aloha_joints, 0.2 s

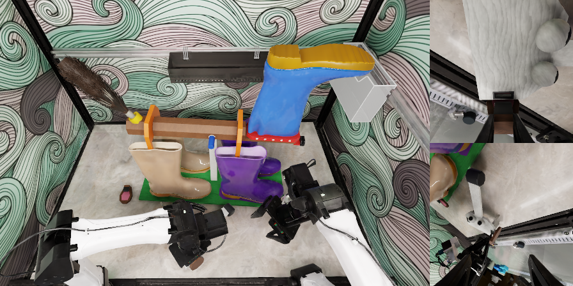R joints 15 57 60 -80 -29 59, 141 -181 201, 8 53 -85, -64 -62 -45, 66. L joints -74 95 75 -71 0 -110, 86 20 115, -1 -1 -100, 61 -80 0, 22. Camera -127 -56 888, 64 1 -77, 0 -100 -1
[-1.287, 1.650, 1.317, -1.232, 0.006, -1.917, 0.23, 0.255, 0.995, 1.056, -1.400, -0.509, 1.035, 0.70]

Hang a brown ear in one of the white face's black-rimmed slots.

[-1.291, 1.655, 1.320, -1.241, -0.010, -1.928, 0.18, 0.150, 1.020, 1.008, -1.473, -0.642, 0.933, 0.72]
